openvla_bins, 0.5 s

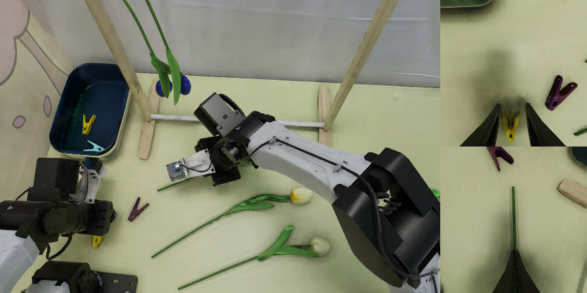R -39 60 734, -45 39 80, -34 -91 25, 3. L -258 149 707, 11 17 98, 99 9 -13, 41. Camera 715, -6 -37 -93

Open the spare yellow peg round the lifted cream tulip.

127 125 125 128 128 128 0 125 134 126 120 123 130 112
